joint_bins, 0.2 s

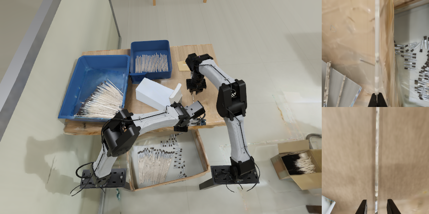R joints 18 138 123 -76 0 19, 440 -165 44, -3 -1 -100, -2 -100 1, 25. L joints -62 121 92 -47 -16 36, 257 -72 51, 36 -7 -93, -93 10 -36, 3. Camera -102 25 861, 49 0 -87, -3 -100 -2

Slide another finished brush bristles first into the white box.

128 127 120 138 127 129 69 126 142 148 128 129 141 0
